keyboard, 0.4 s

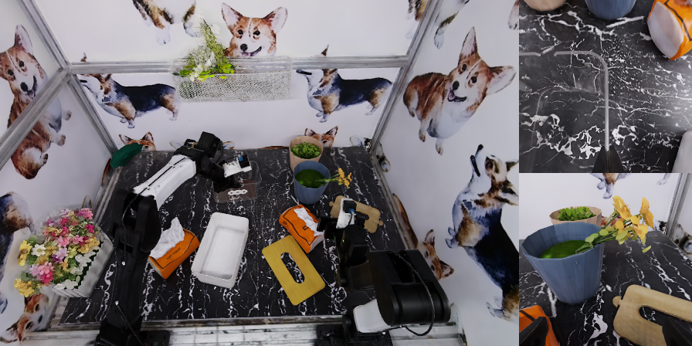R 250 767 482, 3 20 98, 100 4 -3, 93. L -85 759 588, 60 78 15, 21 3 -98, 3. Camera 882, -1 76 65, 100 1 0

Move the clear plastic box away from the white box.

L> a9 f30 w3 e1 l1 x3
